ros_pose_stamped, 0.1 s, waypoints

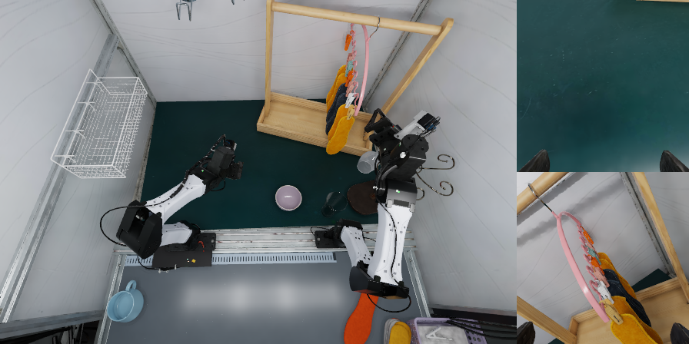R 267 -362 434, 98 -20 -8, -21 -81 -55, 91. L 297 133 127, 65 -24 -72, -30 -95 5, 75. Camera -179 31 985, 45 -1 -89, -2 -100 0
right_pose: {position: {x: 0.2674, y: -0.3623, z: 0.4342}, orientation: {x: -0.678, y: 0.283, z: -0.666, w: 0.129}}
right_gripper: {position: 0.0912}
left_pose: {position: {x: 0.2974, y: 0.1334, z: 0.1273}, orientation: {x: 0.918, y: -0.133, z: 0.366, w: 0.080}}
left_gripper: {position: 0.0753}

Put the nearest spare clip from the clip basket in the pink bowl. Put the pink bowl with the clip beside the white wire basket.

right_pose: {position: {x: 0.2468, y: -0.3865, z: 0.4517}, orientation: {x: -0.653, y: 0.313, z: -0.675, w: 0.138}}
right_gripper: {position: 0.0846}
left_pose: {position: {x: 0.2922, y: 0.1225, z: 0.1335}, orientation: {x: 0.922, y: -0.126, z: 0.359, w: 0.076}}
left_gripper: {position: 0.0694}
